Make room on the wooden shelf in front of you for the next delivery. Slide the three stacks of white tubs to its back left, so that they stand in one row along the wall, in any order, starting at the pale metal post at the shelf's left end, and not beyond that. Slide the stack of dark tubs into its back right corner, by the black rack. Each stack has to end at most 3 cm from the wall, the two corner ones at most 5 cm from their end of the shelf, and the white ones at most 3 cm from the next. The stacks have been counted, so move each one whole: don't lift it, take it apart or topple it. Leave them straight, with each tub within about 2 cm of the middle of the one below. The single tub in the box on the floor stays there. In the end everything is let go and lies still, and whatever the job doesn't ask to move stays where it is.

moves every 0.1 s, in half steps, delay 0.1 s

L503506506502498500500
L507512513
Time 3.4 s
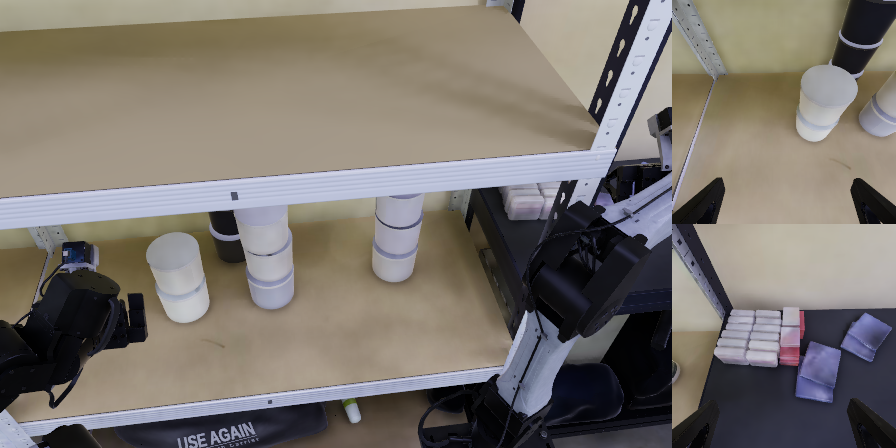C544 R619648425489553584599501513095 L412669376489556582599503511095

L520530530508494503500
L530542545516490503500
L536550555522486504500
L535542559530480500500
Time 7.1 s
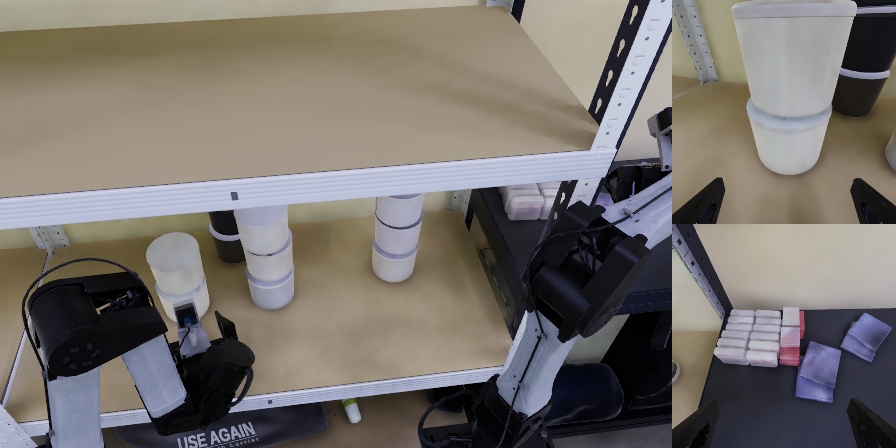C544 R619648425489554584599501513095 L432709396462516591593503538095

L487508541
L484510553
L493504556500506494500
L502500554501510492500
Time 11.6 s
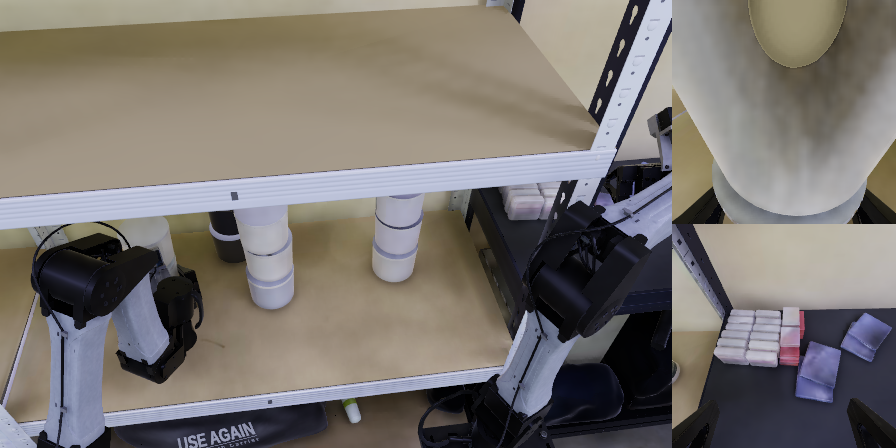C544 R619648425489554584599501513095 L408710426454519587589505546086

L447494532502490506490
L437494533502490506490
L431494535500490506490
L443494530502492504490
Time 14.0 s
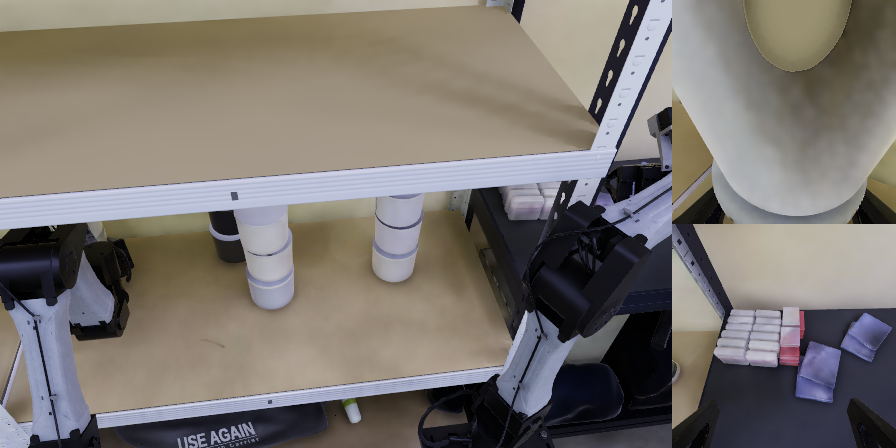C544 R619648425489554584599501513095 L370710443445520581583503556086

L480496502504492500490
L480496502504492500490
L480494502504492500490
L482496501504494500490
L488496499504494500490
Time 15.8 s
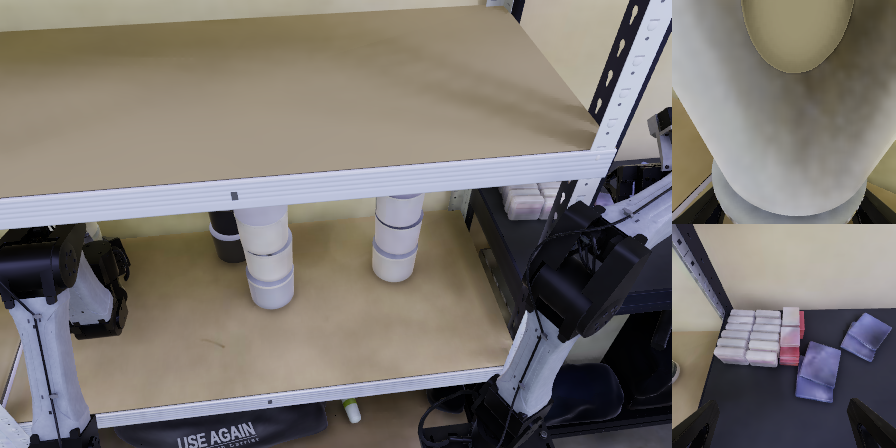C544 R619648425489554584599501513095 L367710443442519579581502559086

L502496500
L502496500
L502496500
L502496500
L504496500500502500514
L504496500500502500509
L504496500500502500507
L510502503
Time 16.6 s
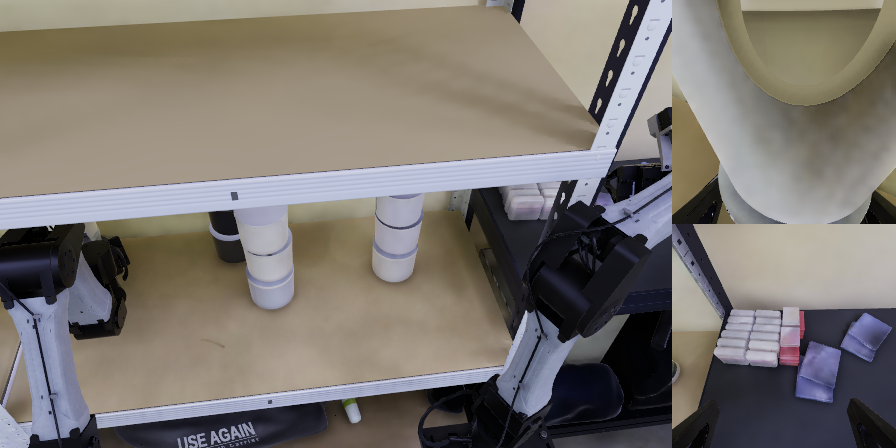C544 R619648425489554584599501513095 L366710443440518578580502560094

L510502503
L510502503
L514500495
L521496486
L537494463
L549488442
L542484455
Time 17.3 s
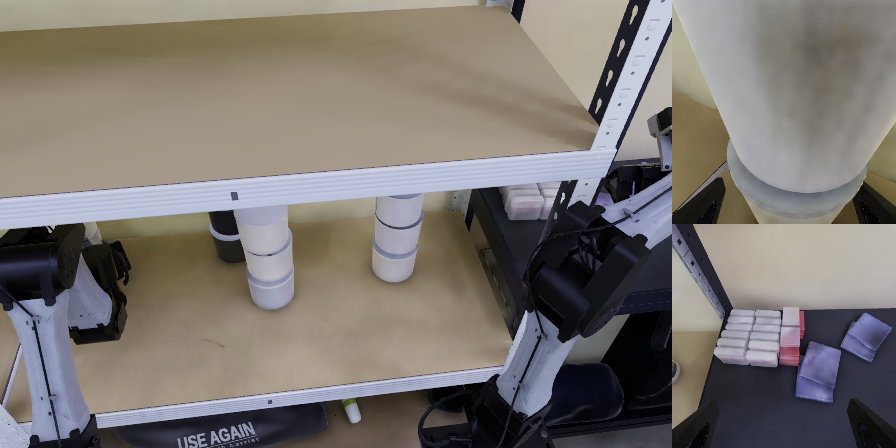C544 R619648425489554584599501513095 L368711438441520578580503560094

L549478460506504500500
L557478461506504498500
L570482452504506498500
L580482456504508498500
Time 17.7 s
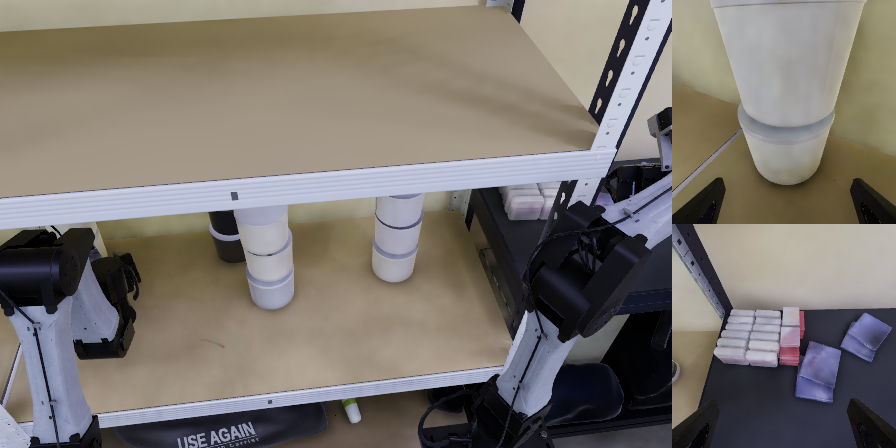C544 R619648425489554584599501513095 L379709430444521580583504556094

L578484458504508498500
L578490458502508498500
L580492458502510498500
L577494460502510498500
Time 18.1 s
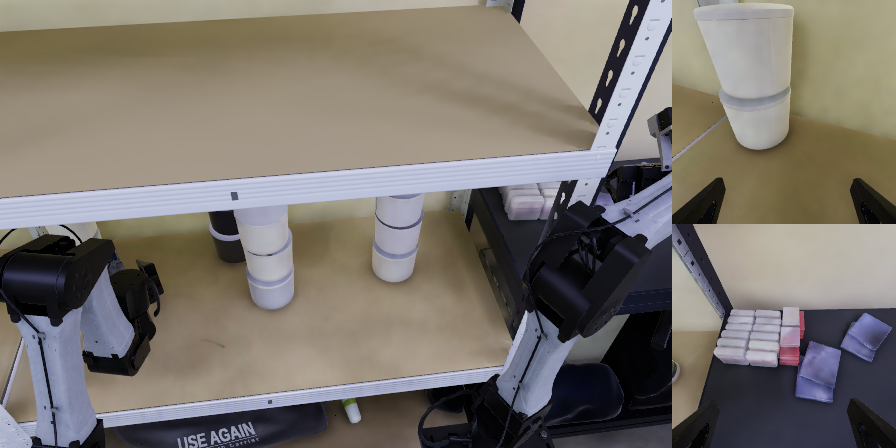C544 R619648425489554584599501513095 L393708424451521584587503550094

L577494460502510498500
L577496460502510500500
L577496460502510500500
L575498460500510500500
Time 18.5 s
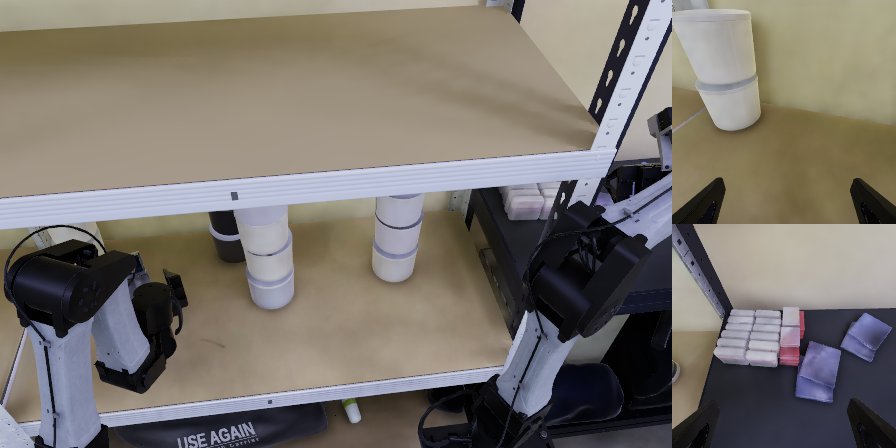C544 R619648425489554584599501513095 L405708419458520588590503543094

L574498460500510498500
L572500460500510500500
L572510456496512502500
L570516456494512503500
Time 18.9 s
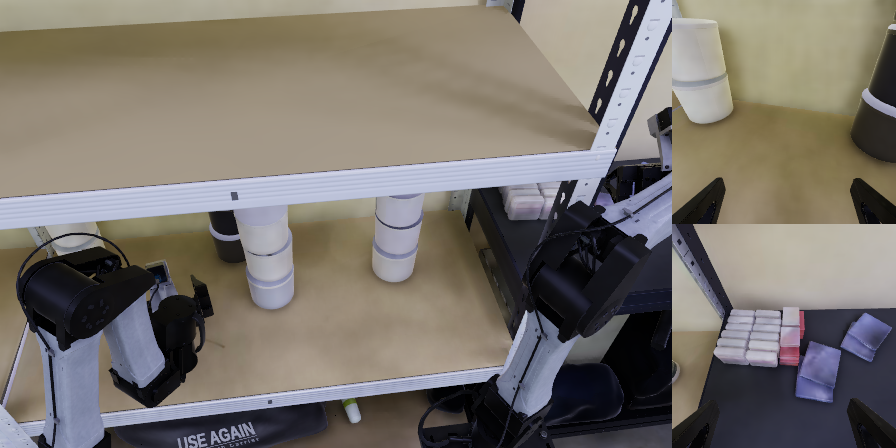C544 R619648425489554584599501513095 L420706414467517593594500534094

L570518456494512505500
L570518456493512507500
L572520460493512507500
L573520464493512509500
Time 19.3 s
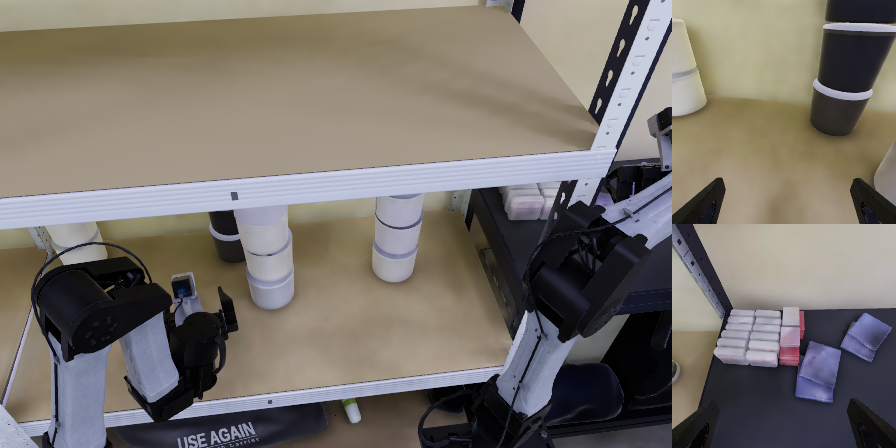C544 R619648425489554584599501513095 L435706407478517596597499522094

L577518470495510510500
L580520476495510510500
L580526482493510511500
L569534486491510515500
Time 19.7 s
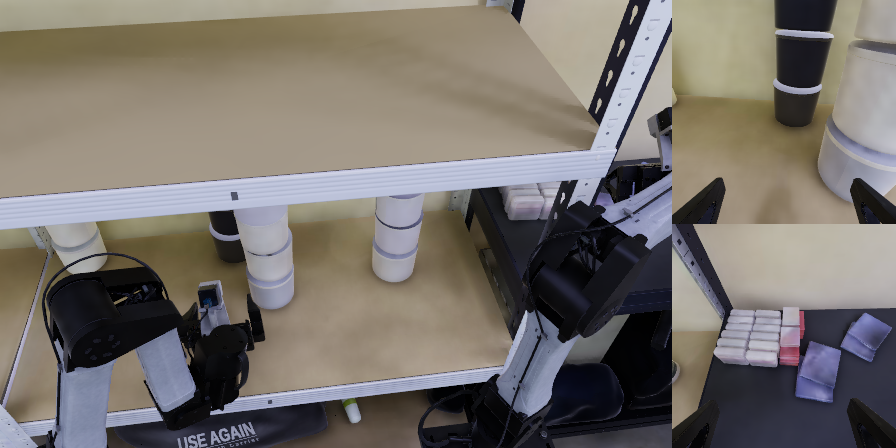C544 R619648425489554584599501513095 L450704404487514598599495514094

L549536490491506517500
L539536491491504517500
L537536495491504517500
L537534495491504517500
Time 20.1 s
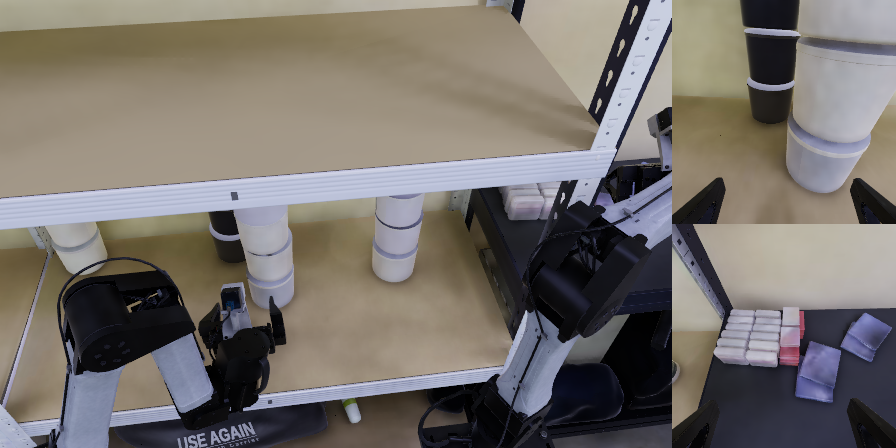C544 R619648425489554584599501513095 L457704404490514599599495510094

L533534495491504517500
L527534494491504517500
L523536494491504517500
L515536493491502517500
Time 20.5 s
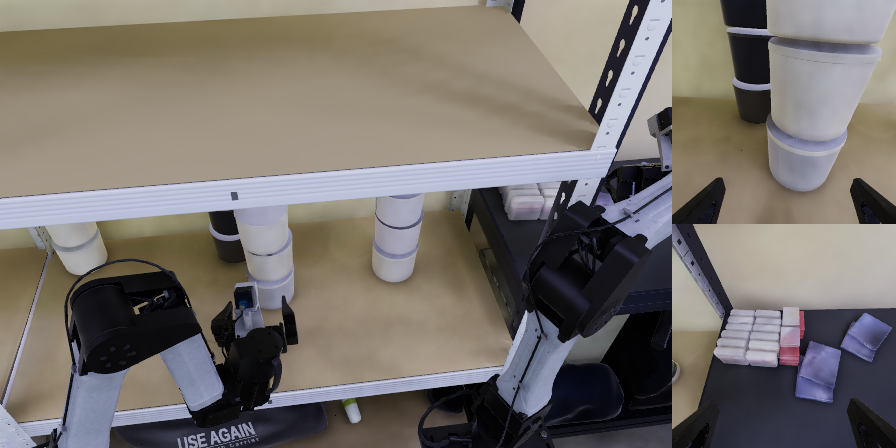C544 R619648425489554584599501513095 L463704404493514599600495508094

L515536493491502517500
L517534493491502517500
L521534494493504517500
L519534493493504517500
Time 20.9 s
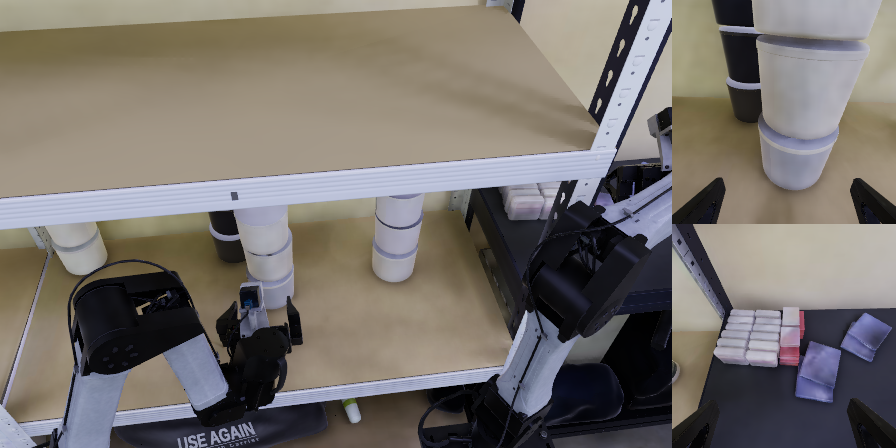C544 R619648425489554584599501513095 L465704404494514599600495507094

L511534493493502517500
L508530495493502515500
L506530495493502515500
L504530494493502515500
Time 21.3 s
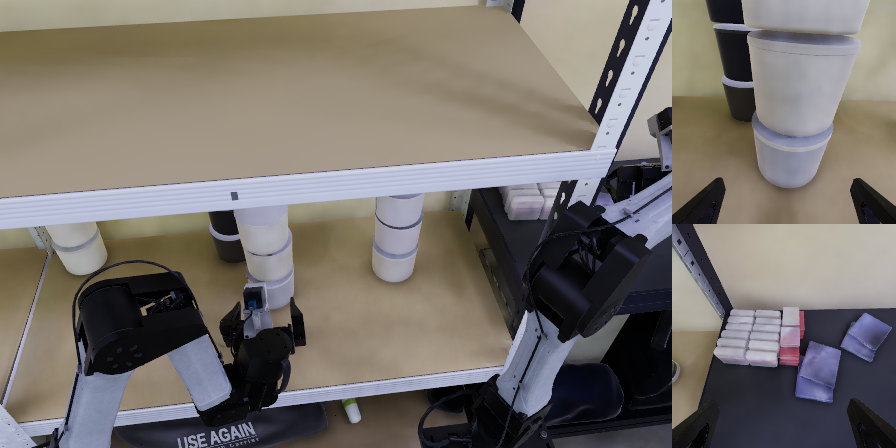C544 R619648425489554584599501513095 L466705404494514599600495507094

L504530494493502515500
L504530494493502517500
L504526494493502515500
L502518496495500512500
L500510498497500508500
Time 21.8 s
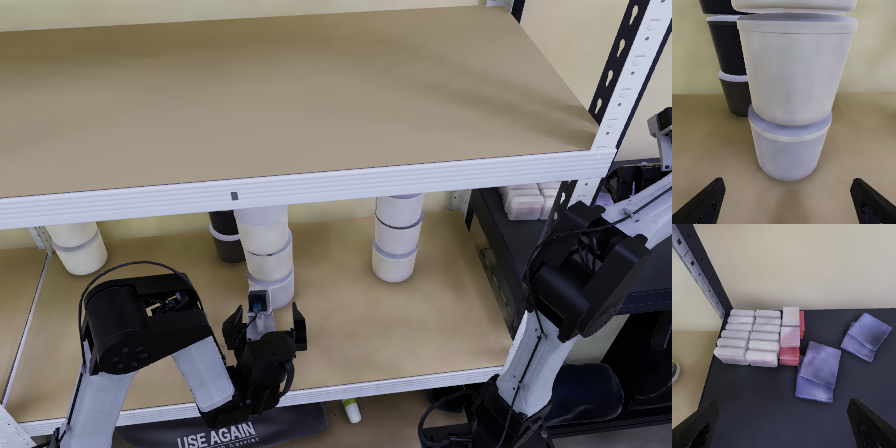C544 R619648425489554584599501513095 L466707403494516598600500506094

L498506498
hold
hold
hold
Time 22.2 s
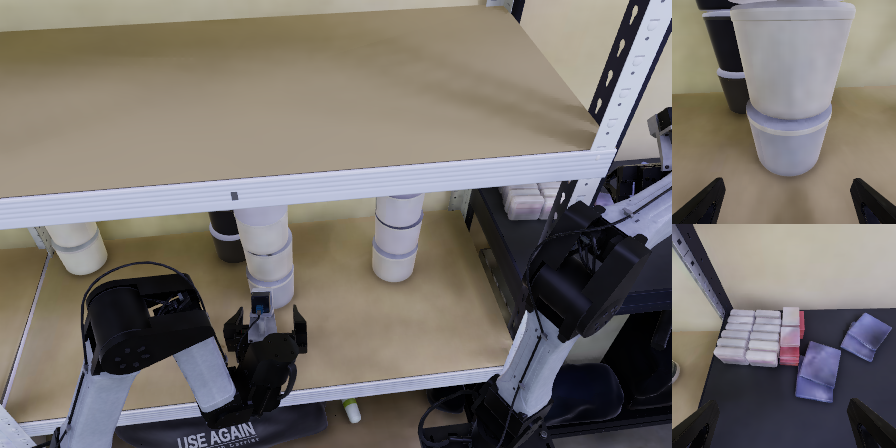C544 R619648425489554584599501513095 L466709403494517598600502506094

L498500506
L499500512
L500502528
L502504544
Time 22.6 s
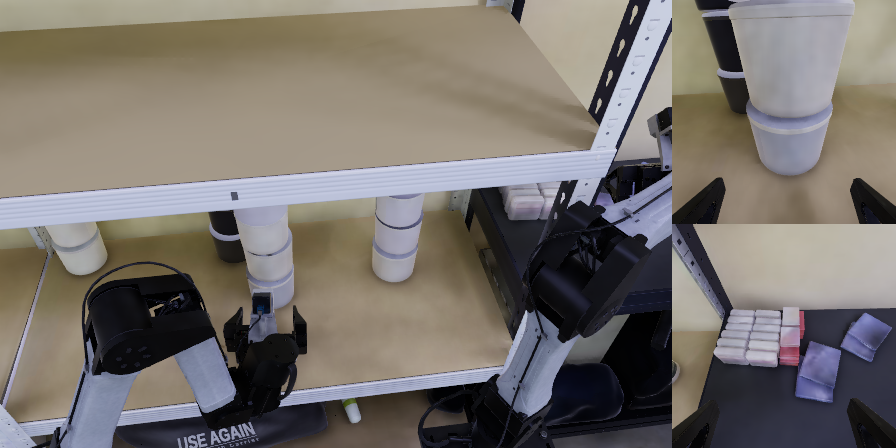C544 R619648425489554584599501513095 L466709404493517598600505506094

L501504558
L505502561501504492500
L512496553503508490500
L517490536503508490500
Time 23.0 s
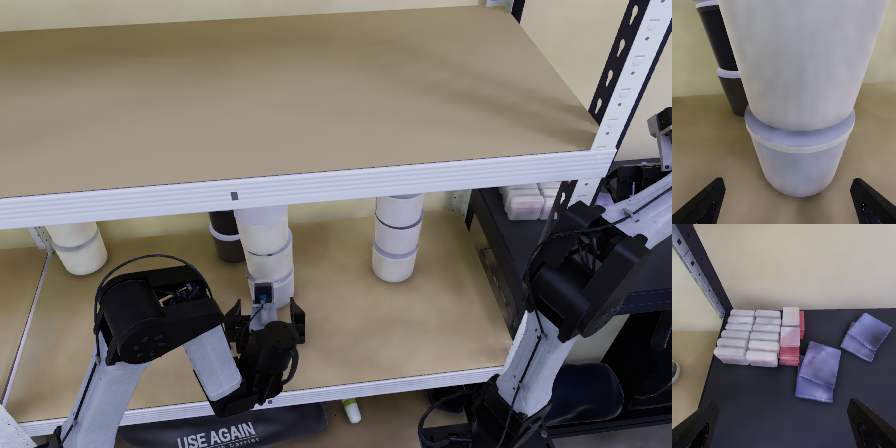C544 R619648425489554584599501513095 L464712411489518598599507510094

L517490532503510490500
L516488529503508490500
L512490531503508490500
L510492531503506490500
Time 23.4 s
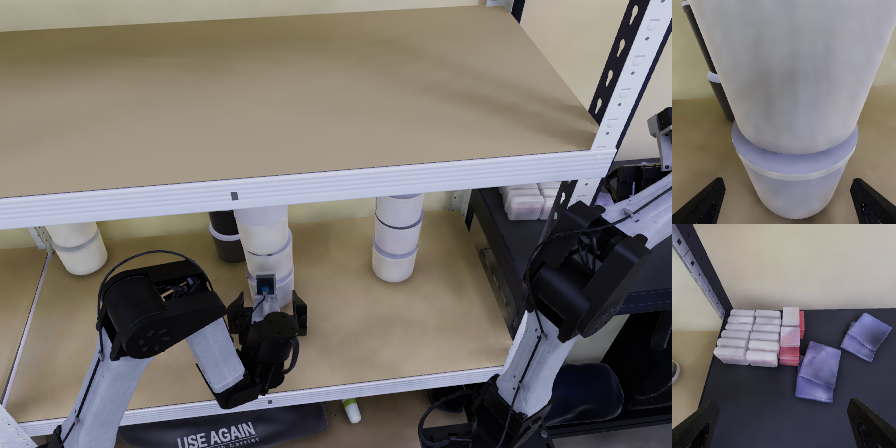C544 R619648425489554584599501513095 L465711415490518598599506509094

L510492529503508490500
L510490523503508490500
L510490523503508490500
L512488523505506490500
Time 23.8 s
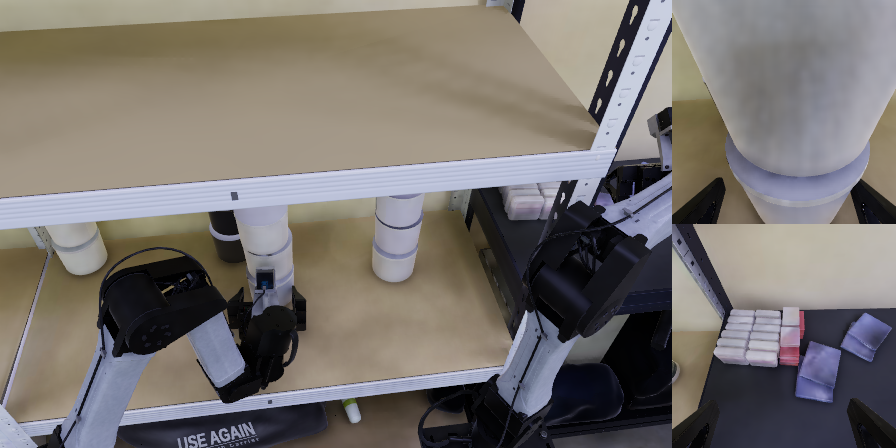C544 R619648425489554584599501513095 L465712417490519598599507508094

L512488521505506490500
L511490517505506492500
L509488513505506490500
L509488513505506490500
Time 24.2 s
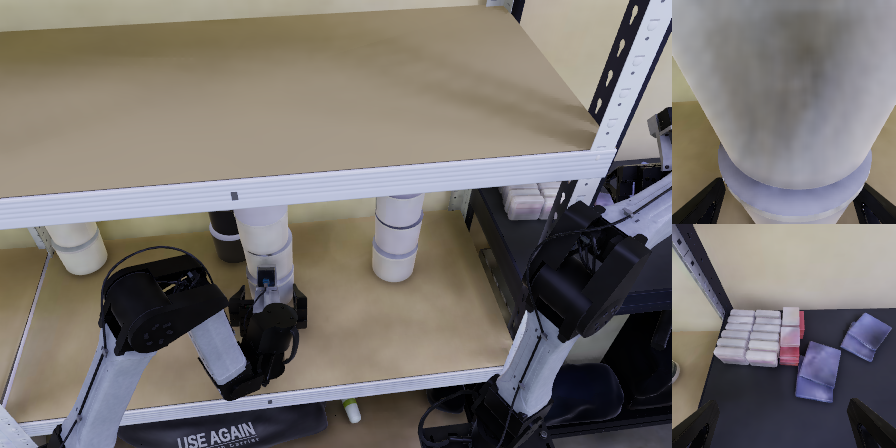C544 R619648425489554584599501513095 L465712419491519598599507508094

L509486513505506490500
L509486513505506490500
L507488511503506490500
L508492505503504492500
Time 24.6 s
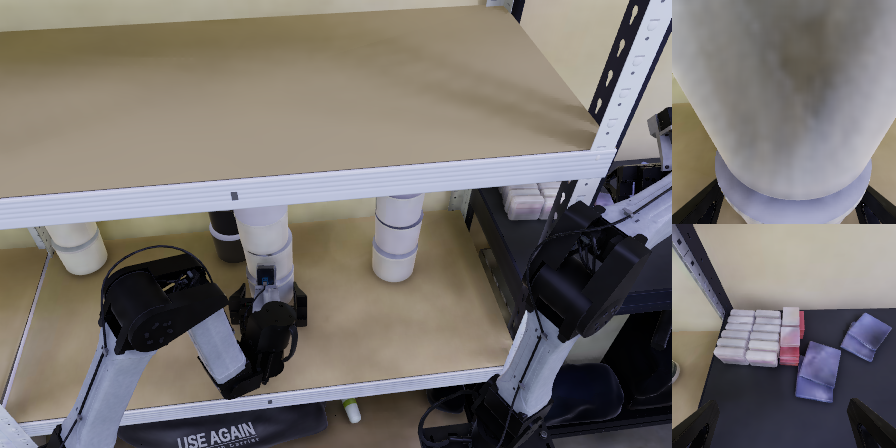C544 R619648425489554584599501513095 L466711420493518598600505507094

L506494502
L502496500
hold
hold
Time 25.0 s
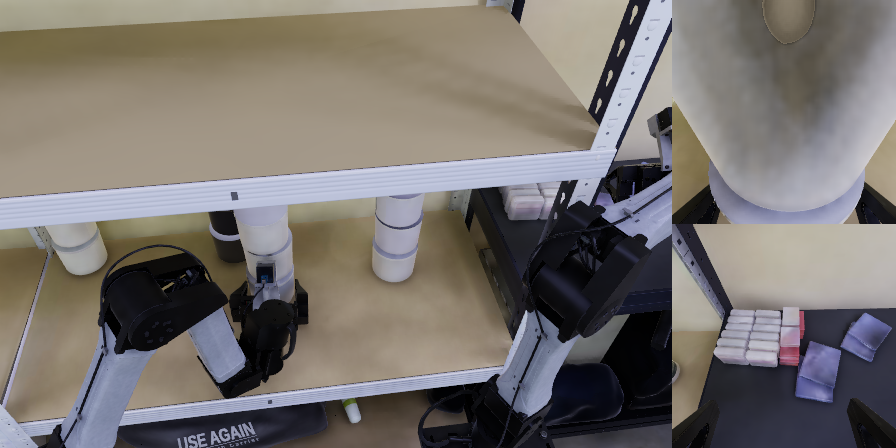C544 R619648425489554584599501513095 L467711420494518598600503505094

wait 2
L498500500500500500493
L498500500500500500493
L498500500500500500486
L500500498500500500486
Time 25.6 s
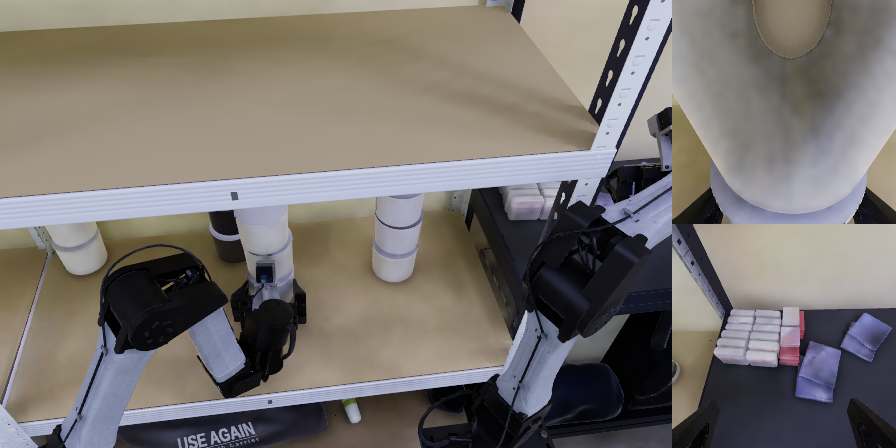C544 R619648425489554584599501513095 L466711420494517598600503506087

L500500498500500500486
L500500498500500500493
L502500498500500500493
L493500493500500506493
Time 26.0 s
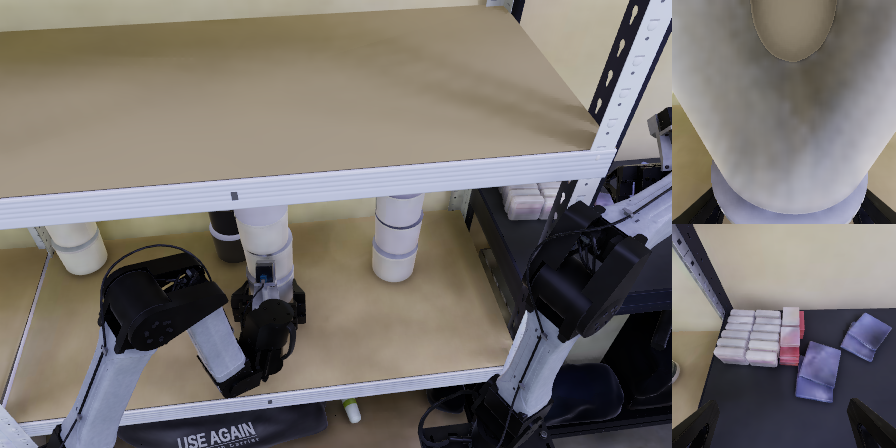C544 R619648425489554584599501513095 L466711420494517598600503506087

L485498491499500510490
L465498481499496512490
L448498472499494516490
L430498468497490516490
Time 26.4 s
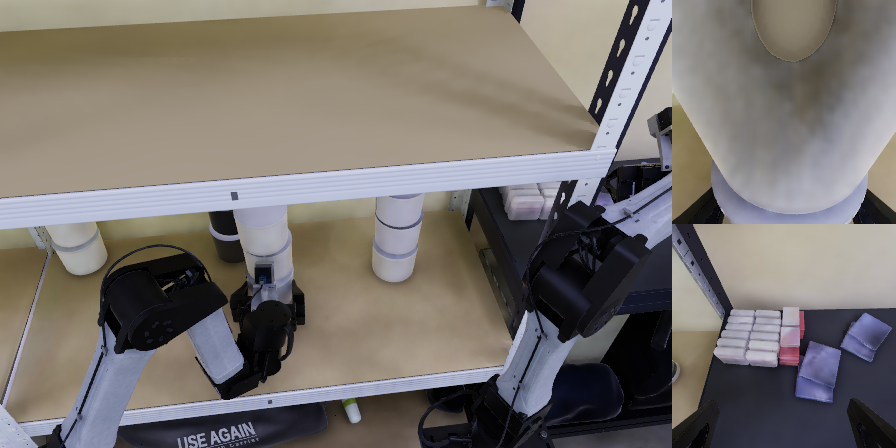C544 R619648425489554584599501513095 L465711419496517598600503504087

L418498469497484516490
L414498475497480514490
L407498478497478514490
L401498484499474514490
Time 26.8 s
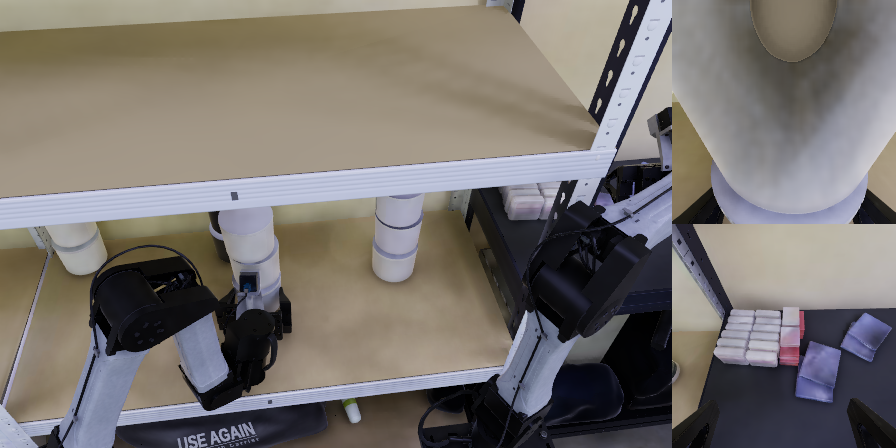C544 R619648425489554584599501513095 L459711415495518598600503504087

L395498485499470514490
L390498491499468514490
L386500495497466514490
L382500498497462516490
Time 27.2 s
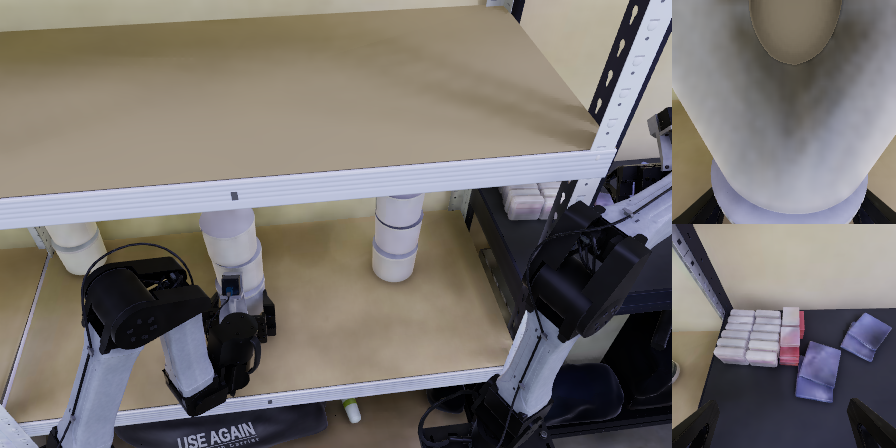C544 R619648425489554584599501513095 L451711414492518598600502508087

L383500503497462516490
L385500507497462516490
L385500509497462514490
L386496517497462512490
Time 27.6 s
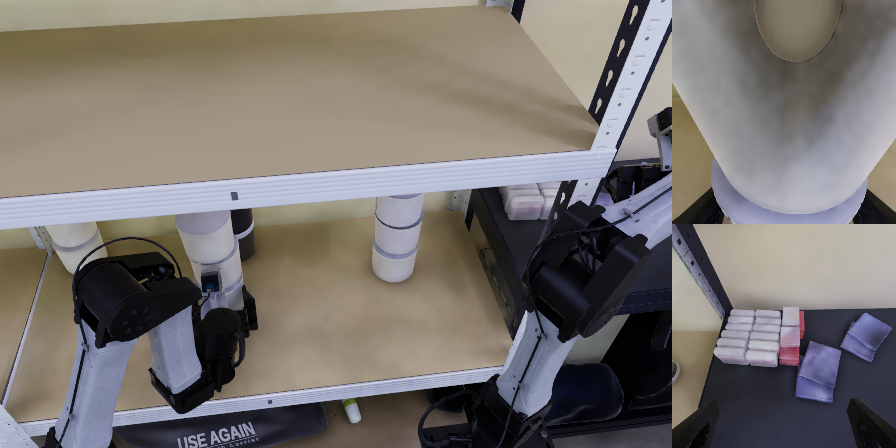C544 R619648425489554584599501513095 L439711416482518597598502518087

L388496523497462510490
L395492538498468506490
L404490550498476504490
L500500500500500500490
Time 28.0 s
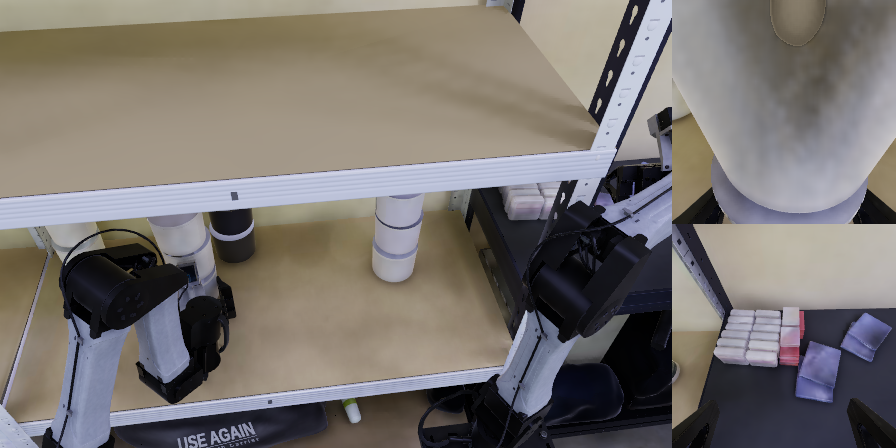C544 R619648425489554584599501513095 L429711420472518594596502528087

L500500500500500500490
L509500489
L505500490
L503498492
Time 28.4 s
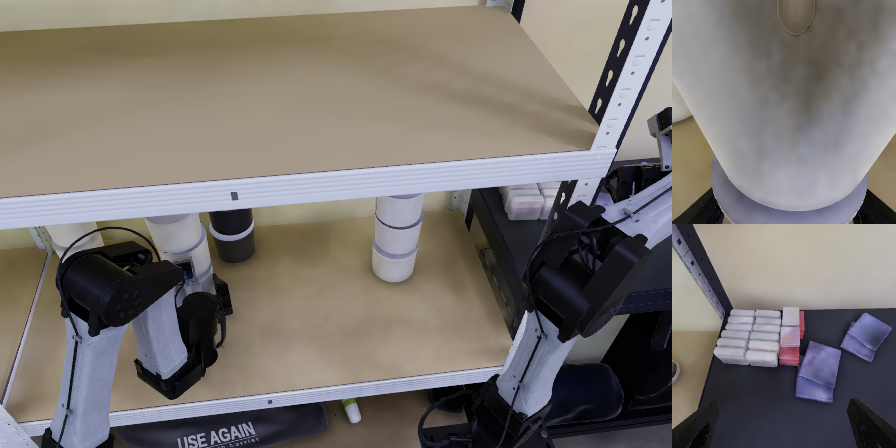C544 R619648425489554584599501513095 L427711421471518594596502529087

L503498492
L503498492
L503500492
L503500492
L503498492
L500498496
L496494504500500502490
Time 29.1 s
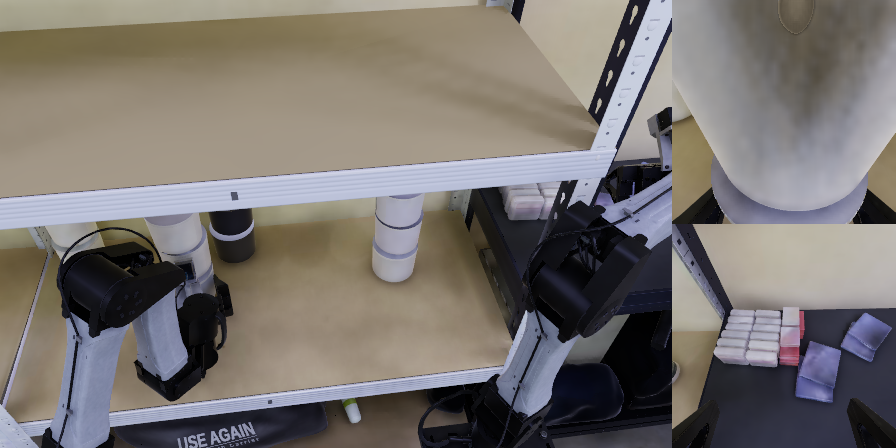C544 R619648425489554584599501513095 L428711420471518594596502529087

L489492509500498506490
L476488524499498508490
L465484537499498508490
L458484551499502508490
L447482562499502508490
L446482568500508506490
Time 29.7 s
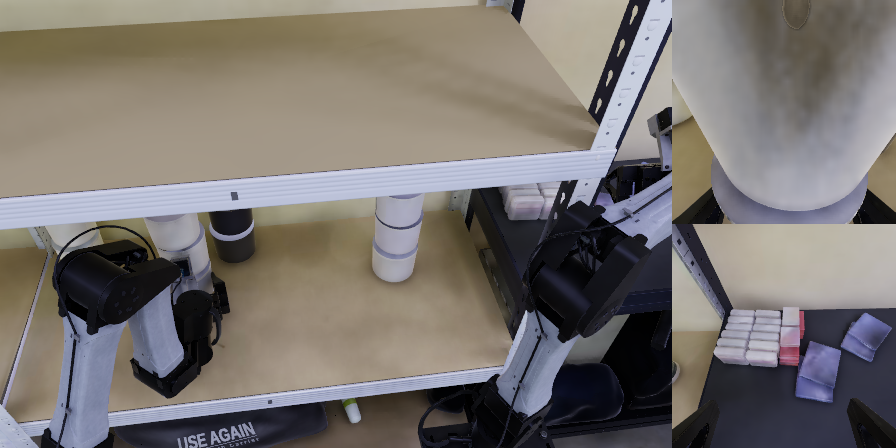C544 R619648425489554584599501513095 L425711423473518595596502527087

L450482570502514504490
L462482569502524502490
L473482566504530500490
L487480565504538500490
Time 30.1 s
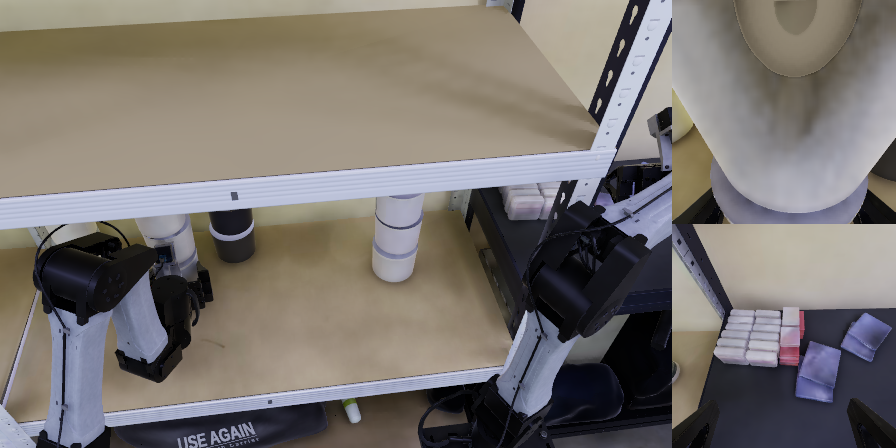C544 R619648425489554584599501513095 L417711431479520596598502521087

L497482562506542498490
L505482559506548498490
L511482557506550497490
L520482554506554497490
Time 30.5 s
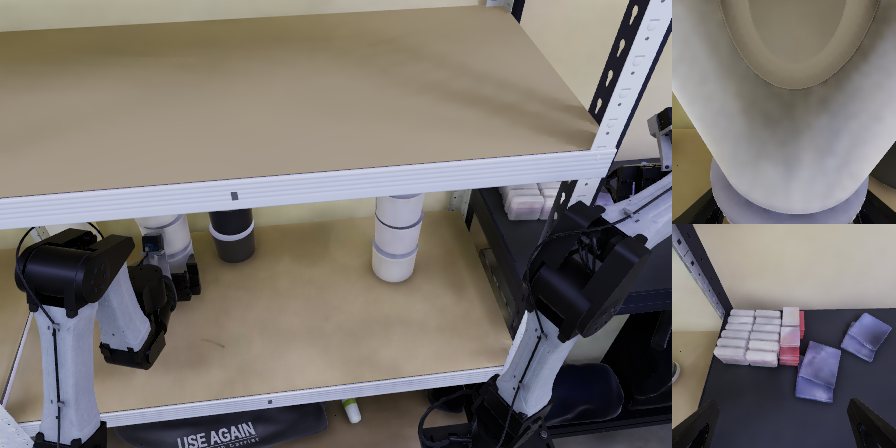C544 R619648425489554584599501513095 L414711437494521598600502506087

L524484552506556497490
L525484538506546498490
L527484534506544498490
L526484530504542498490
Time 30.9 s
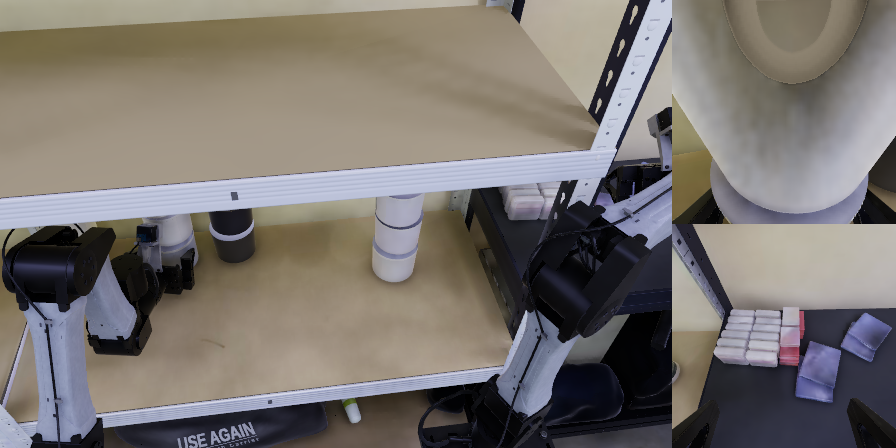C544 R619648425489554584599501513095 L414710443513521597599501486087

L525484532504542496490
L526486530504542496490
L524486530506542498490
L524486528504542498490
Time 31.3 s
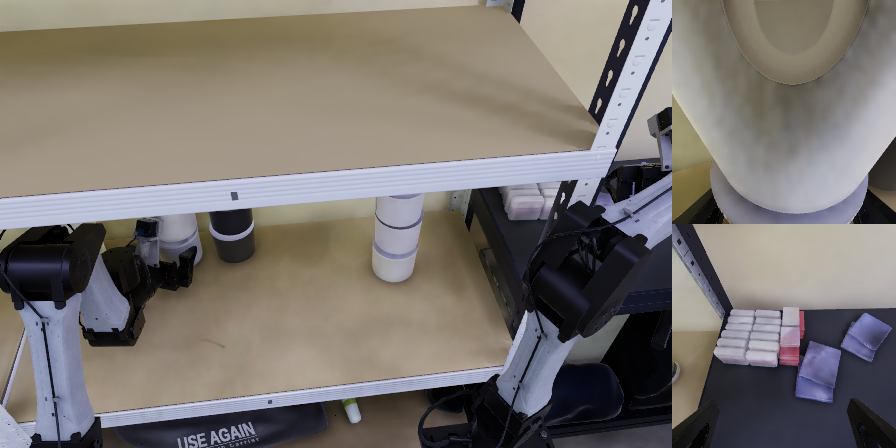C544 R619648425489554584599501513095 L416710446527521594596501472087

L520486522504534498490
L517486515504526496490
L513486511504518496490
L511486511504516496490
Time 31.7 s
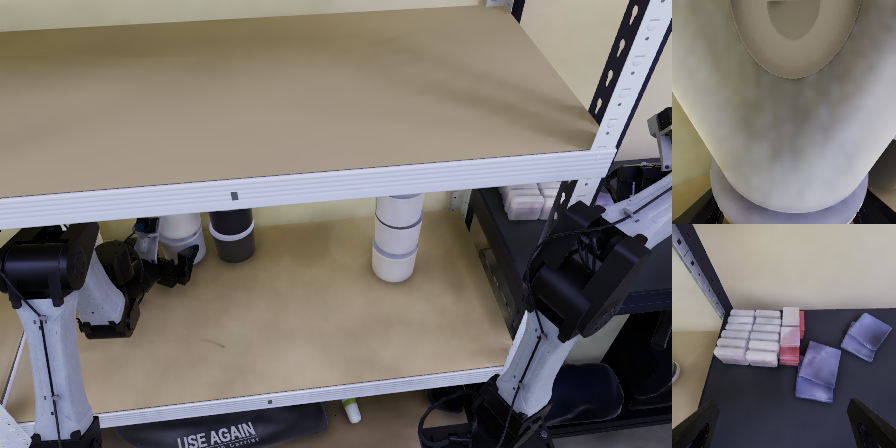C544 R619648425489554584599501513095 L417710448535521591593501464087

L509486511504514496490
L509486511504514496490
L509486509504512496490
L508486505504508496490
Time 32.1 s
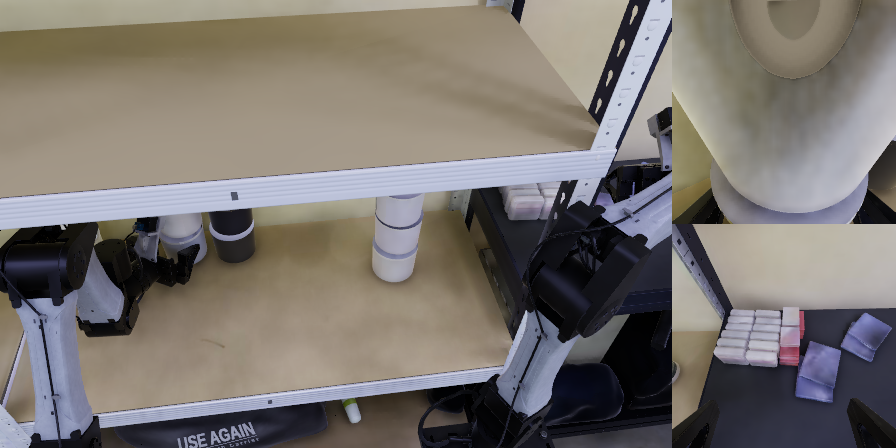C544 R619648425489554584599501513095 L417710449538520590592501461087

L506486502504506498490
L502488502
L502488502
L502488502
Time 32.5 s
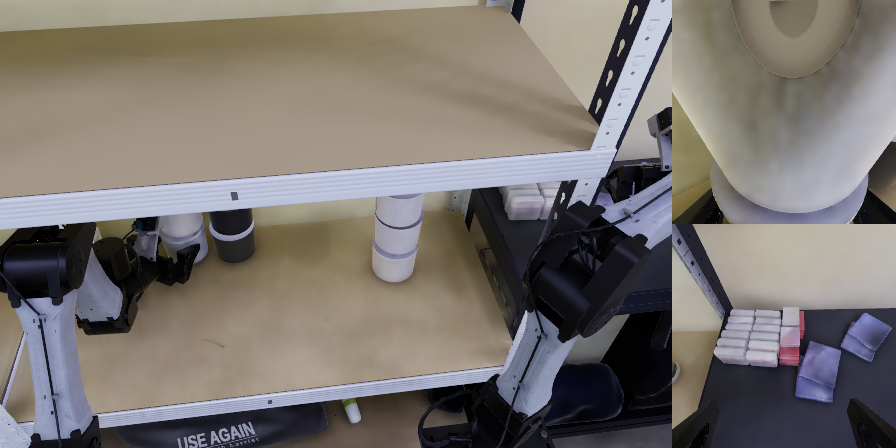C544 R619648425489554584599501513095 L417710449541520589591500458087

L502488502
L502488502
L502488502
L502488502
L502488502
L502488502
L502494502
L502500502
L502500502504500500514
L500498502504498500509
L500500502502498500507
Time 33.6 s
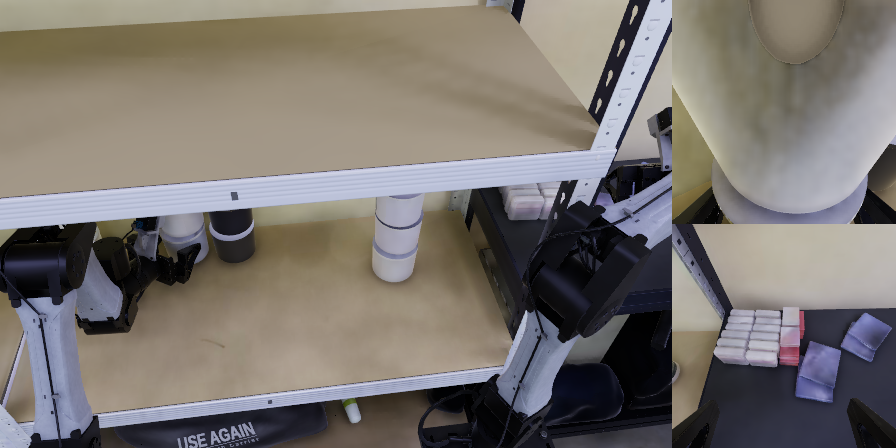C544 R619648425489554584599501513095 L419707450543515589590501456094

L492526495492494503500
L489542491486492503500
L487544491486492505500
L487544491486492505500
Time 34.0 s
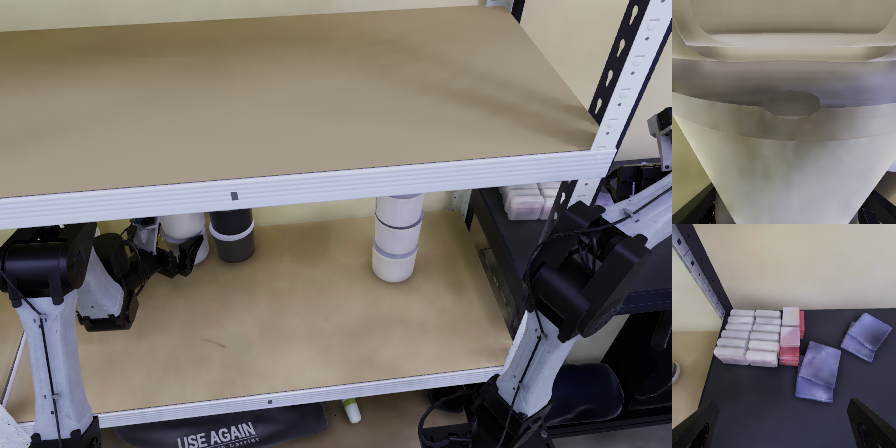C544 R619648425489554584599501513095 L419704451544512589589501455094

L489544491486492505500
L489542491486492503500
L491540491486494503500
L492530495490494503500
L494520498494496502500
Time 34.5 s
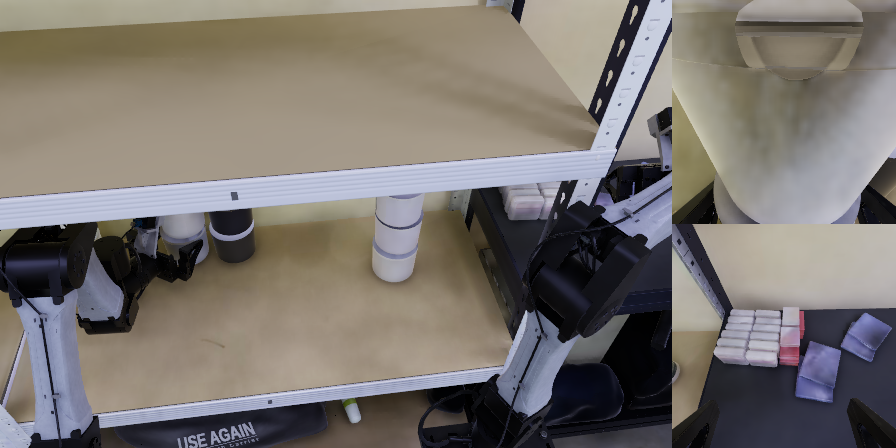C544 R619648425489554584599501513095 L419709449542517589590500457094

L496508500
hold
hold
hold
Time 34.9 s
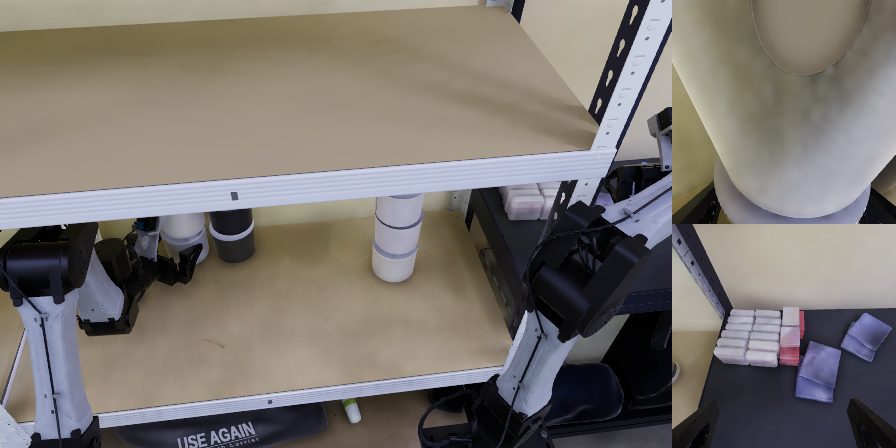C544 R619648425489554584599501513095 L418710449541518589591500458094

hold
L502496500
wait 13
L495494492
L490492481
L477486458
L469474441
L470460455510502501500
